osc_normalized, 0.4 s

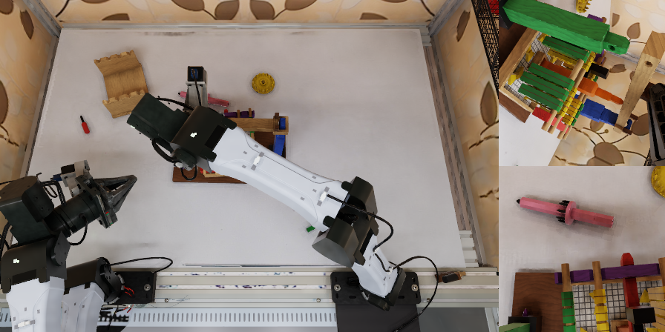R 333 82 217, 66 1 -75, -1 -100 -3, 10. L 207 224 193, 66 -65 -37, 43 -7 90, 0. Camera 7 -18 856, 33 0 -94, 0 -100 0

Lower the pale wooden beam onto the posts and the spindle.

[-0.016, -0.001, -0.002, 0.002, 0.013, 0.031, 1.00, 0.000, 0.000, 0.000, 0.000, 0.000, 0.000, 1.00]
